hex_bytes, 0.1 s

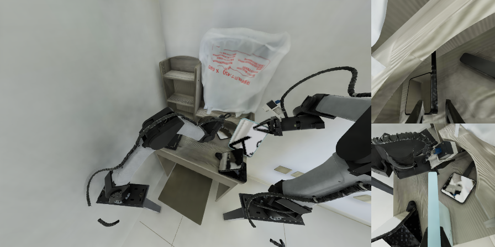R 332 388 338, -76 55 34, 58 35 73, 10. L 150 528 507, 20 42 88, 68 59 -43, 26. Camera 564, -2 72 70, 100 3 0

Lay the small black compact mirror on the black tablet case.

800800800800800800FFF8057FD808800800800B99
